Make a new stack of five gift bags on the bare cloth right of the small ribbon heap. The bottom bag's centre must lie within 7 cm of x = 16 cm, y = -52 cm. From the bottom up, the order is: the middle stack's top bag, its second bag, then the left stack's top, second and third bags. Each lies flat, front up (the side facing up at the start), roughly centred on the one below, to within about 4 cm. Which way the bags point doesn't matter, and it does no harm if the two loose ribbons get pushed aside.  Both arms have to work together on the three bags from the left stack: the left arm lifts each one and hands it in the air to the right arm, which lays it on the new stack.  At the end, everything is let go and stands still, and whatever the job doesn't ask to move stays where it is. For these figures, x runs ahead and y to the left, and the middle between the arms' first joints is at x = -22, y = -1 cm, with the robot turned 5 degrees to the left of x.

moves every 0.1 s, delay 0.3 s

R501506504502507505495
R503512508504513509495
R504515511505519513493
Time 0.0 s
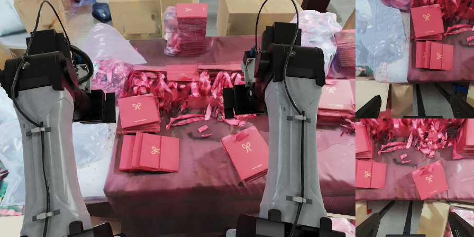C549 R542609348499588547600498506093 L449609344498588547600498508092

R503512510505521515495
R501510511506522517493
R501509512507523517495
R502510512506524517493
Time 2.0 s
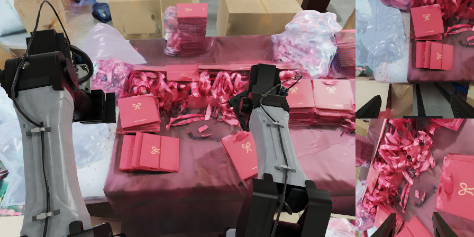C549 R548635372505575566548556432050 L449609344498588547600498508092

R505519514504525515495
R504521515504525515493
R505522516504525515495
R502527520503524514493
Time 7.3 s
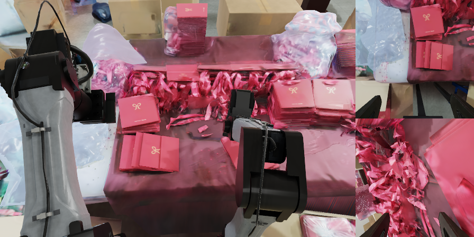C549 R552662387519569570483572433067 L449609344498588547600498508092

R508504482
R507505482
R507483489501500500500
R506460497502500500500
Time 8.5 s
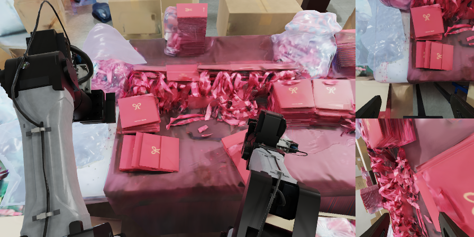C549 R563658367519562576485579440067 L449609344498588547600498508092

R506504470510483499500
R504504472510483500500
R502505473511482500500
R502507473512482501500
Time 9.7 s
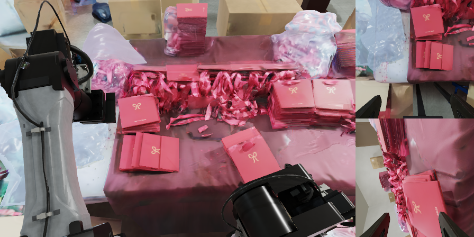C549 R582667336501538592492592462067 L449609344498588547600498508092

R504502501506495497500
R500502503504496497500
R498504503503496499500
R495507502502497501500
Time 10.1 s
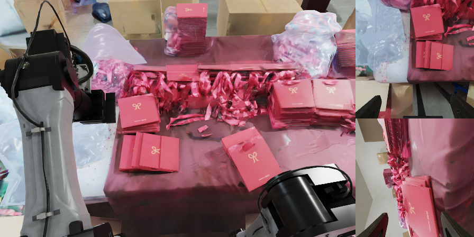C549 R586671333499530596497595470071 L449609344498588547600498508092

R493508502502497502500
R492509502502497503500
R490510501501497505500
R490509501501497504500
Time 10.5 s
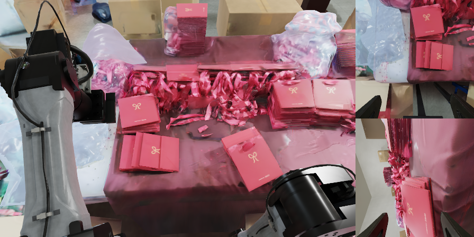C549 R587671333499528596501596472071 L449609344498588547600498508092

R492506501501498503500
R493505501502498503500
R494504501501498504500
R494504501501498505500
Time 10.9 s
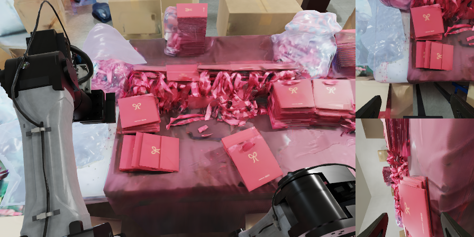C549 R586673333498528596502596472071 L449609344498588547600498508092

R494503502501498505500
R495503502501498504500
R495502502501498504500
R497500502501499502500
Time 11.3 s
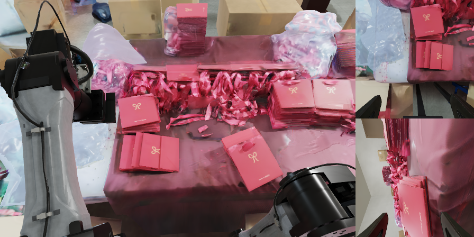C549 R585674333498528596502596472071 L449609344498588547600498508092

R498500501
hold
hold
hold
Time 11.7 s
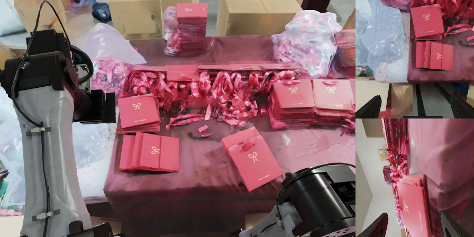C549 R585674333497527596500596473071 L449609344498588547600498508092

hold
R494500505500497500511
R489500510500494500511
R485500512500492500506
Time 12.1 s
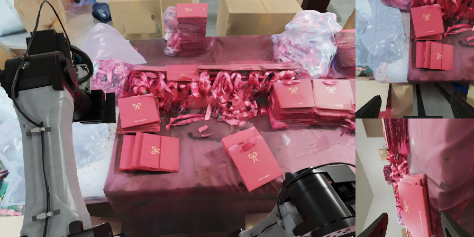C549 R584674333496526596499596474071 L449609344498588547600498508092

R485500511500492500500
R485499511500493499500
R485499511500492498500
R485499511500492498500
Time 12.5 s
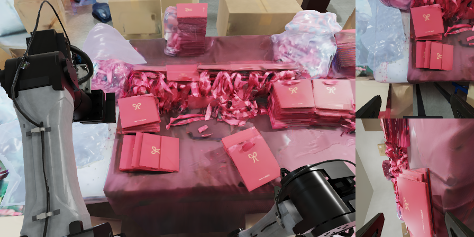C549 R580675336489526596500596473082 L449609344498588547600498508092

R485499511500493499500
R486498512501493498500
R486498511501493498500
R491491507502495498481
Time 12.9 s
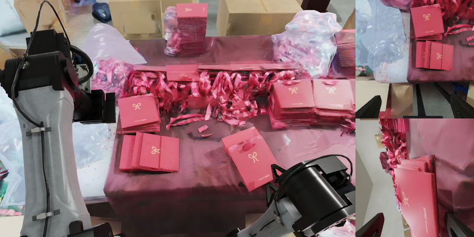C549 R575675340481527595501596473082 L449609344498588547600498508092

R498483504504498496481
R501478502505499496473
R501476502505499496482
R501478502505499497474
